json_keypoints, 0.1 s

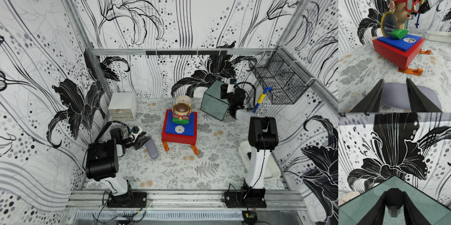R 639 -291 231, 99 13 -5, 13 -99 0, 36. L 328 232 101, 51 -82 -26, -85 -53 1, 44. Camera -137 80 901, 63 1 -77, 0 -100 -1
{"right": {"points": [519.9, -306.5, 236.7, 635.3, -263.6, 230.7, 642.3, -319.4, 230.7]}, "left": {"points": [266.3, 330.2, 132.1, 300.6, 215.0, 100.8, 354.7, 249.0, 100.3]}}

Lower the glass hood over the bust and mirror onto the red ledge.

{"right": {"points": [514.3, -306.9, 268.4, 630.5, -271.2, 261.4, 635.7, -312.1, 261.4]}, "left": {"points": [266.3, 330.2, 132.1, 299.9, 214.6, 101.0, 355.1, 249.1, 100.5]}}
